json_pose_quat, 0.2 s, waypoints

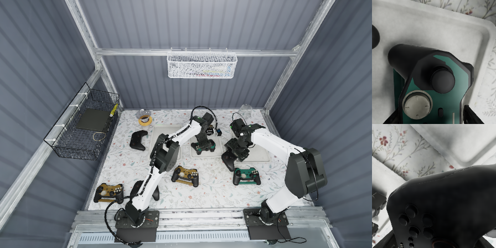R 293 -191 101, 8 10 -99, -76 -63 -13, 74. L 384 -50 57, 4 -28 -96, -97 -26 4, 64. Camera -118 78 867, 64 -1 -77, -2 -100 0
{"right": {"position": [0.293, -0.191, 0.101], "rotation": [0.063, -0.903, 0.424, -0.016], "gripper": 0.074}, "left": {"position": [0.384, -0.050, 0.057], "rotation": [0.102, 0.786, -0.602, 0.102], "gripper": 0.064}}

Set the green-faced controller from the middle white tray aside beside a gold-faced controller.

{"right": {"position": [0.324, -0.225, 0.112], "rotation": [0.063, -0.868, 0.492, -0.034], "gripper": 0.034}, "left": {"position": [0.372, -0.057, 0.100], "rotation": [0.100, 0.808, -0.567, 0.124], "gripper": 0.023}}
